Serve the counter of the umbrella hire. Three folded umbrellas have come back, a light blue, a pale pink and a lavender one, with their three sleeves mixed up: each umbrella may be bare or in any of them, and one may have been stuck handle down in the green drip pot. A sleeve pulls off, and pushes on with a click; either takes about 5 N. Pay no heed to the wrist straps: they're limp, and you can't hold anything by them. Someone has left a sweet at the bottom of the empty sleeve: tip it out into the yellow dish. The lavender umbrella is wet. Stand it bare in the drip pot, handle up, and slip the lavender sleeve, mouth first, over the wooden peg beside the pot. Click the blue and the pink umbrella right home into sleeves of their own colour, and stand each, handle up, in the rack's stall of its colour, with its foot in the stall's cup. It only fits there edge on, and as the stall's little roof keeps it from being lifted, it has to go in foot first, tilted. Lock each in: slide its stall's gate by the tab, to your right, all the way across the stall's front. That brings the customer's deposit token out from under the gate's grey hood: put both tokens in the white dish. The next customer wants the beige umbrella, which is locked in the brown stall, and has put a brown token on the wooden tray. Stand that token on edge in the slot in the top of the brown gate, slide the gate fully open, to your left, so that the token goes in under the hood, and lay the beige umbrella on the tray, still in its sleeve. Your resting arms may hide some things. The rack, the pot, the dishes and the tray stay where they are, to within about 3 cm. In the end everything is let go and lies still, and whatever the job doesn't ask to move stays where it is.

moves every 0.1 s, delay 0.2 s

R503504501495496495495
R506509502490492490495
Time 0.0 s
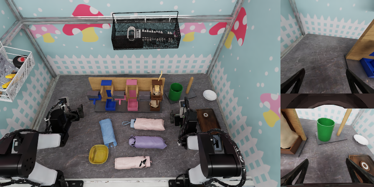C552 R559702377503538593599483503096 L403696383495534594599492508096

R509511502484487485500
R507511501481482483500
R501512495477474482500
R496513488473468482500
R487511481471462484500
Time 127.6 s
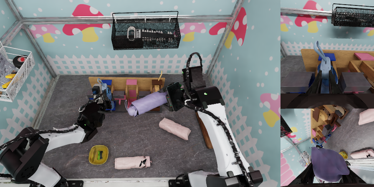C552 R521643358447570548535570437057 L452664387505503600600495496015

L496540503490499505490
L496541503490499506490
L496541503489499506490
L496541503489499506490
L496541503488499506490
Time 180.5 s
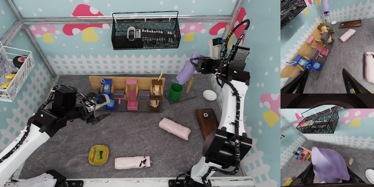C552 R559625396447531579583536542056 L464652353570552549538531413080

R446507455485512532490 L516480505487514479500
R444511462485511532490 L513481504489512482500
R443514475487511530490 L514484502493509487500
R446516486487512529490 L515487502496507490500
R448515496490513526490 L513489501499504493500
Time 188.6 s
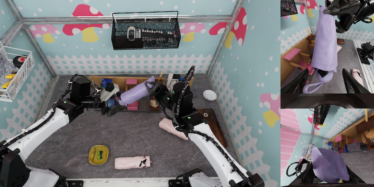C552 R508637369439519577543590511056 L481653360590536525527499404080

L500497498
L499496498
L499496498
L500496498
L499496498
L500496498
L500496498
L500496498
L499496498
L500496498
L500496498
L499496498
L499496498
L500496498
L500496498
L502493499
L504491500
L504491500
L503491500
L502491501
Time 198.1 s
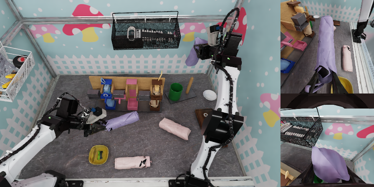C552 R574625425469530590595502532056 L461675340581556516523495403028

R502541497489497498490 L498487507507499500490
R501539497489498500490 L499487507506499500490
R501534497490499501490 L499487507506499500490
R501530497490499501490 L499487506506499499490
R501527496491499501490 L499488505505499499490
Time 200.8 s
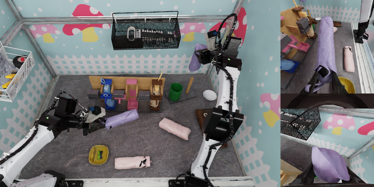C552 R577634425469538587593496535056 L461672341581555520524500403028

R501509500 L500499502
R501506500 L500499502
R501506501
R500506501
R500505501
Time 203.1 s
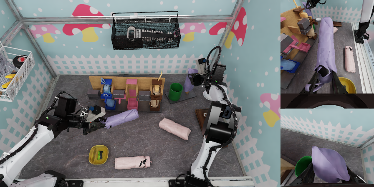C552 R577676423468545583594502535055 L461672341581555521524501403028

R500508506505500498490
R499514504
R499519503
R499517503
R499513504
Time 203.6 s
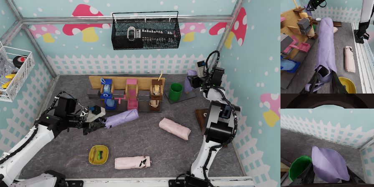C552 R578680424468541585594499535055 L461672341581555521524501403028

R498511503
R498511503
R498512503
R498511503
R498509502
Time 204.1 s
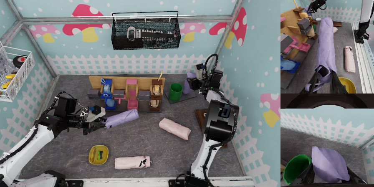C552 R578684424468541586594498535055 L461672341581555521524501403028

R498506502
R498505502
R498505502
R498505501
R498505501
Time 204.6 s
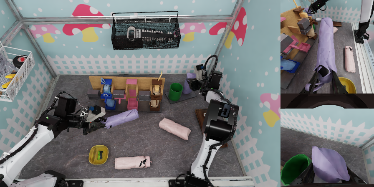C552 R578685424468540586594498535055 L461672341581555521524501403028

R498505501
R498505501
R498505501
R497505501
R498505501
R500505501
R501504501
R500505501
R500505501
R500505500
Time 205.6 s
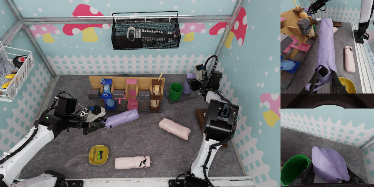C552 R578685425468540586593497535055 L461672341581555521524501403028

R500505500
R500505500
R500505500
R500505500
R500505500
R500504500
R501504500
R501504500
R501504500
R501504500498501500524
R501505500498501500524
R501504500498501500521
hold
R499496499
R499495499
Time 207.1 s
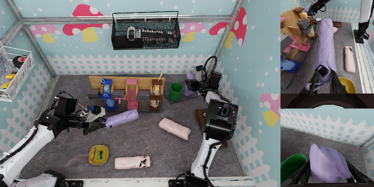C552 R578687425469541586594498535078 L461672341581555521524501403028

R506485479
R514476458
R501469440497494498500
R490454435498488495500
R468453435497481493500
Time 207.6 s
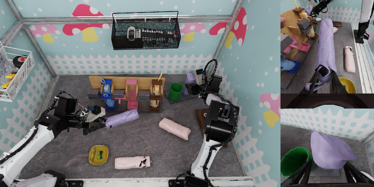C552 R580691417470546583594501534078 L461672341581555521524501403028

R453468431493477493500
R442484425488475495500
R436492421486474496500
R431492418486473496500
R429490417487473496500
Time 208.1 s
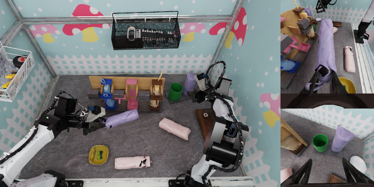C552 R572679394461555574587495550078 L461672341581555521524501403028

R430491417488474496500
R432494416488475495500
R437501415488476493500
R442504414489476490500
R446510415489475488500
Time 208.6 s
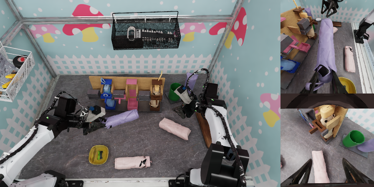C552 R545677366445568549565498576078 L461672341581555521524501403028

R449513417488474486500
R450518421489473483500
R451521424490472481500
R454521431493475480500
R457519439496478481500
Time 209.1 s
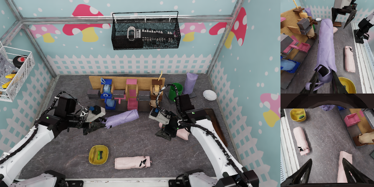C552 R519682335444581517528500596078 L461672341581555521524501403028

R463517446499483482500
R466515450502485484500
R480505472504493491500
R492496491504501497500
R500490506503506501500
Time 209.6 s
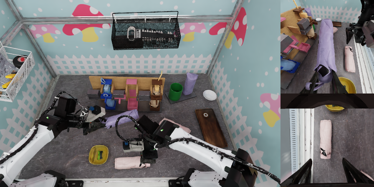C552 R500692308464593494488502599078 L461672341581555521524501403028

R500489505502505502500
R500489503501503502500
R500489502501503502500
R500489502501502502500
R500489501501502502500
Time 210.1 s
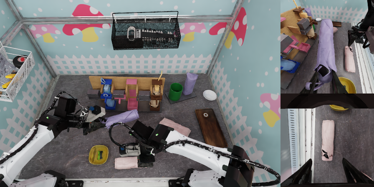C552 R499693307467594496489500599078 L461672341581555521524501403028

R500488501501502502500
R500488501501502502500
R500488501500502503500
R499488500500502503500
R499488500500501503500
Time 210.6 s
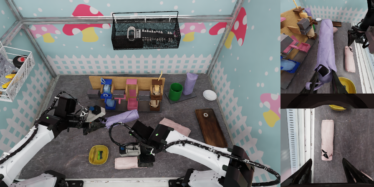C552 R499693308467594497490500599078 L461672341581555521524501403028

R499488500500501503500
R499488500500501503500
R499488500
R499488500500501503500
R500489499
R501492498
R501495497
R501497497
R501498497
R501497497
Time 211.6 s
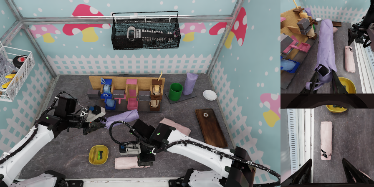C552 R498691308465594498490498600078 L461672341581555521524501403028

R501497497
R500497497
R495511497499501501514
R491526497499502501514
R488538497499502500507
R486546496
R483542497500502500500
R483536500501502502500
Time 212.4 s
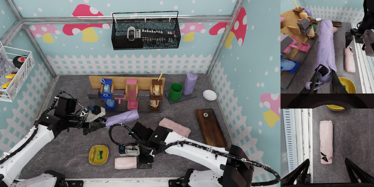C552 R497698308466594498493500600091 L461672341581555521524501403028

R487525501502502502500
R489521502502501502500
R491520500
R493521499
R496520498
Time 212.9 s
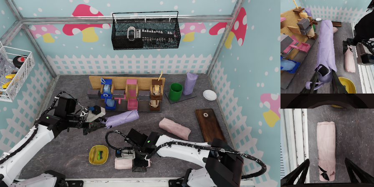C552 R492709308465594498494500600091 L461672341581555521524501403028

R497517498
R498516497
R499516497
R499516496
R500516496
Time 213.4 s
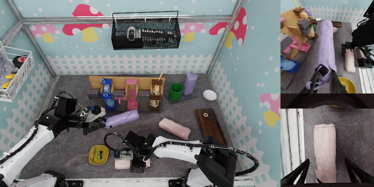C552 R490713308464593498494500600091 L461672341581555521524501403028

R501513496
R503511496
R503509497
R504508496
R505509496
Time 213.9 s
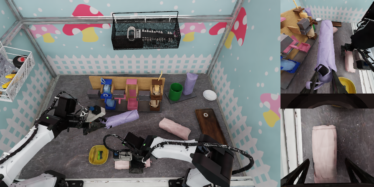C552 R488716308463593499494499600091 L461672341581555521524501403028

R505509496
R505509496
R506509496
R505509496
R506509495
R506509496
R506509496
R505508496
R505508496
R505508496
R505508496
R505508496
R505508496
R504505497
R501502499
hold
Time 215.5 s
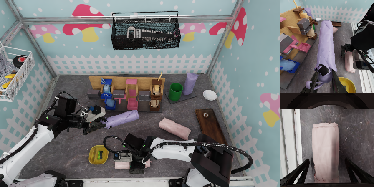C552 R489717308465594498494499600091 L461672341581554521524501403028

hold
R500500500500500500460
R500501499500500500460
R500501499500500500460
R500501500500500500460
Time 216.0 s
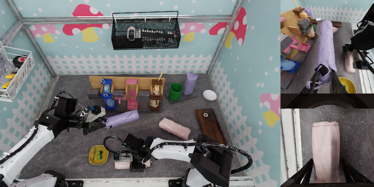C552 R489718308465594498494499600062 L461672341581554521524501403028

R500500500500500500460
R500500500500500500460
R500500500500500500460
R500500500500500500460
R502485500
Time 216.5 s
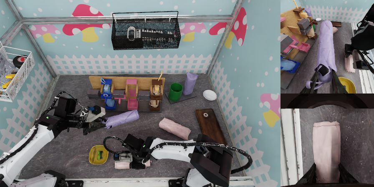C552 R489718307465594499494499600042 L461672341581554521524501403028

R504470500
R505456500
R502459502
R498454502501502504490 L511509500499502502490
R500454500499503503490 L521518501499504503490
R500447498498505503490 L529526502499506504490
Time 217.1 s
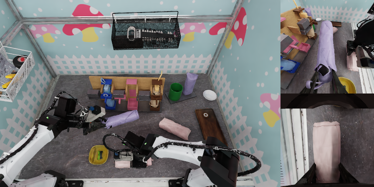C552 R491710307467594498494500600043 L461672341581555520524501403028

R498456499499504504490 L520521504500503504490
R497460495496508504490 L520523504501502504490
R497466489493511504490 L523526502501502505490
R494464487492513504490 L527531501500503505490
R491459486491514507490 L529536496499503506490
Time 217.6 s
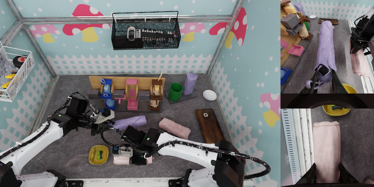C552 R491697307466594498501502600043 L470678341581557512515499401028

R490457485491515508490 L527537496500502506490
R491459485490515508490 L526533495502502506490
R493459483489516507490 L526533493502502505490
R494459483488516507490 L526533492503502505490
R495459483489515507490 L525533492503502505490
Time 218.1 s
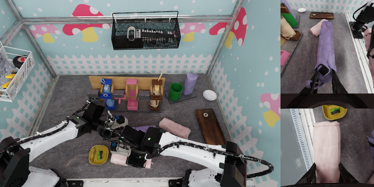C552 R489688302464593496518511598043 L482690337578563502506497400028

R496456481488517507490 L521537492503501505490
R497453478487518507490 L517540494503500504490
R498459482488515507490 L511533497503499503490
R500460482488515507490 L506531501503498502490
R502463483488514506490 L503526504504497500490
